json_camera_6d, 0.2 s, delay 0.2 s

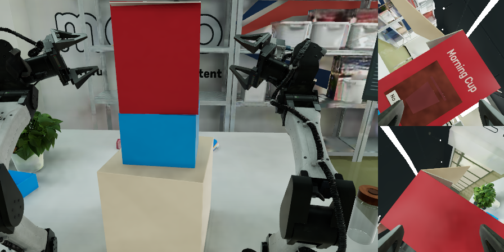R 126 -190 675, -78 -50 38, 1 59 81, 94. L -262 -188 663, 88 -38 29, -1 -63 -78, 94. Camera 638, 1 -94 -34
{"right": {"position": [0.126, -0.190, 0.675], "rotation": [0.624, -0.638, 0.451, 0.015, 0.587, 0.810], "gripper": 0.094}, "left": {"position": [-0.262, -0.188, 0.663], "rotation": [-0.474, -0.684, 0.554, -0.009, -0.626, -0.780], "gripper": 0.094}}

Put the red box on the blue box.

{"right": {"position": [0.131, -0.201, 0.648], "rotation": [0.661, -0.632, 0.406, -0.009, 0.534, 0.846], "gripper": 0.094}, "left": {"position": [-0.267, -0.197, 0.664], "rotation": [-0.523, -0.649, 0.552, -0.035, -0.631, -0.775], "gripper": 0.094}}
